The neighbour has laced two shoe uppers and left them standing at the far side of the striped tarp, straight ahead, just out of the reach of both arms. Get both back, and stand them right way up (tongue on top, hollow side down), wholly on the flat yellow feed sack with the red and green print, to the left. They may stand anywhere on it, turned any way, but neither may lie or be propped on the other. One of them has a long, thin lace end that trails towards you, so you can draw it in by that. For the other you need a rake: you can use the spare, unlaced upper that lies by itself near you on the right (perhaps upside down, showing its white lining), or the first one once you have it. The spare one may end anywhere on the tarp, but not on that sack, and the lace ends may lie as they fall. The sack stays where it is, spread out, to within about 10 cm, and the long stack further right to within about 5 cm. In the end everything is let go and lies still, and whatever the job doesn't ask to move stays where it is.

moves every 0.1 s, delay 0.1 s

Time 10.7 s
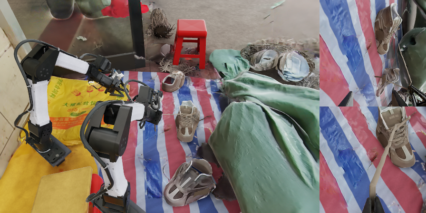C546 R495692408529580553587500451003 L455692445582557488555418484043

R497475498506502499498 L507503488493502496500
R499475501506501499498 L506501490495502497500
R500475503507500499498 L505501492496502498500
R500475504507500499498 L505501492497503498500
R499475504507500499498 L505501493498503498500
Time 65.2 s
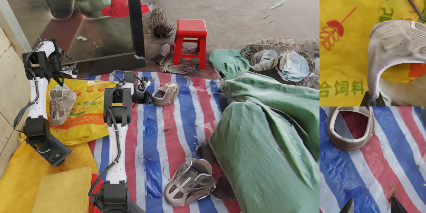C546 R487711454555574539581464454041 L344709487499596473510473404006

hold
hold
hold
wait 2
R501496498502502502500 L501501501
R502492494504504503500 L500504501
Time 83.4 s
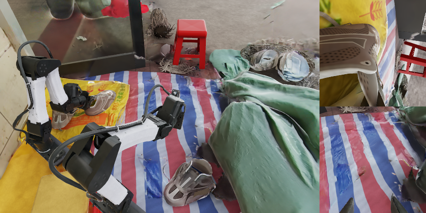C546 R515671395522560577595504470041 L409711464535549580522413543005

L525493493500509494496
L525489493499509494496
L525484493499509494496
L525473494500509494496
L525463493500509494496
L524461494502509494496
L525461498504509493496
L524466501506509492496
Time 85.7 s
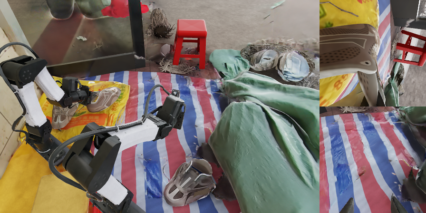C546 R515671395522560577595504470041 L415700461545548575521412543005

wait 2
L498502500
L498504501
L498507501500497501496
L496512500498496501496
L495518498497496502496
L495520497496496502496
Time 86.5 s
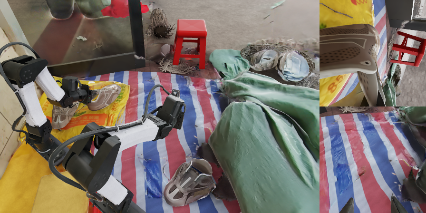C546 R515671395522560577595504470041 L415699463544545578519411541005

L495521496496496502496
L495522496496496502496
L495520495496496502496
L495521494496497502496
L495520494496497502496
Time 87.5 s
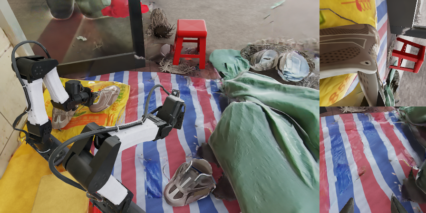C546 R515671395522560577595504470041 L415704465539544581516410541005

L496522492496499503496
L496522492496499502496
L496521491495499503496
L496519492495499502496
L496515492496500502496
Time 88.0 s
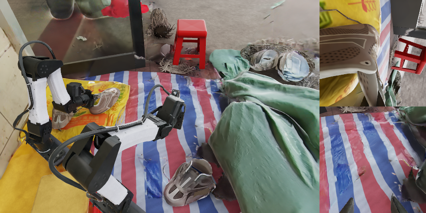C546 R515671395522560577595504470041 L415708465539544581516410542005

L496515492496500502496
L496514492496500502496
L496514492496500502496
L496513492496500502496
L496511493496500502496
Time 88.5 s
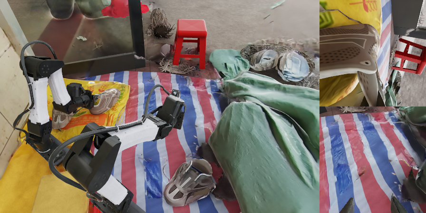C546 R515671395522560577595504470041 L415709465539544581516410542005

L500500500500500500496
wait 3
L500501500500500500514
L500502500500500500514
L500502500500500500526
L500499501501500500517
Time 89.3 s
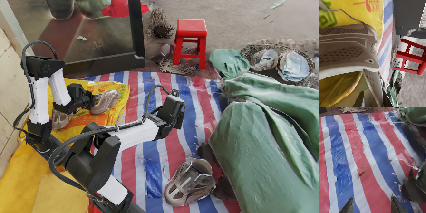C546 R515671395522560577595504470041 L415710464538546580516411543022

L501497501501500500508
L500498501
L500498501
L500498501
L500497500
L499496499
L498494496
L497492494
L495489490
L494486488
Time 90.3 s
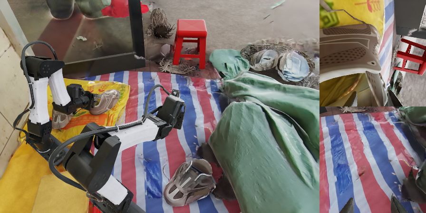C546 R515671395522560577595504470041 L414710463538546580517411543034

L493485487
L493484487
L493479487
L493473487
L494462490504500499500
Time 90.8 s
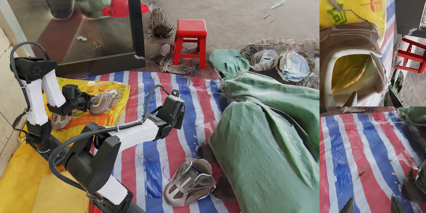C546 R515671395522560577595504470041 L412706457538548579517412545035

L495456492504500499500
L497446496496501503505
L498438500489502508505
L504419514492503508507
L507413522495504508505
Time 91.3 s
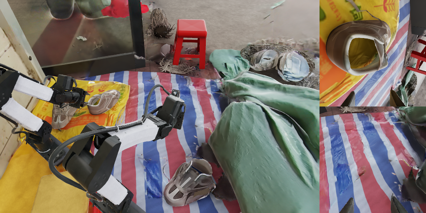C546 R515671395522560577595504470041 L409694449533567567525426562040

L505434518497503507500
L503452514499502505500
L502474509500502503500
L502486507
L502491505
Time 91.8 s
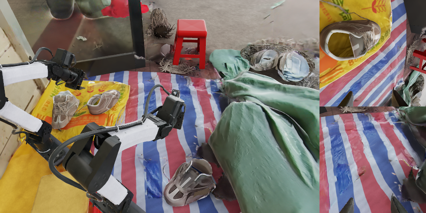C546 R515671395522560577595504470041 L410675453529575559532434568044

L501492505
L502491505503501500500
L501491505
L501492504
L501494503
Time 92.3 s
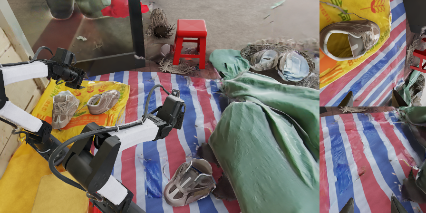C546 R515671395522560577595504470041 L410674454529575560533433567044

L500497502
hold
hold
hold
hold
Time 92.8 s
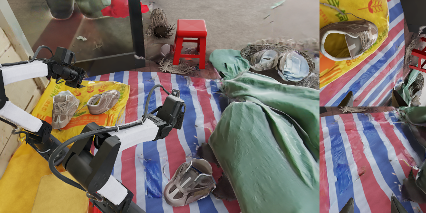C546 R515671395522560577595504470041 L410673455530574560533433566044

hold
hold
hold
hold
hold
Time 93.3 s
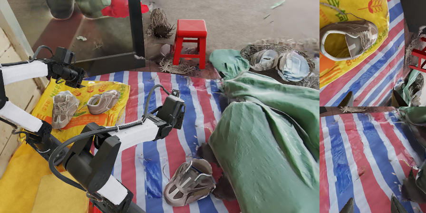C546 R515671395522560577595504470041 L410673455530574560533433566044

hold
hold
hold
hold
hold
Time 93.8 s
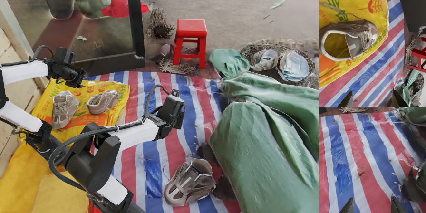C546 R515671395522560577595504470041 L410673455530574560533433566044

done
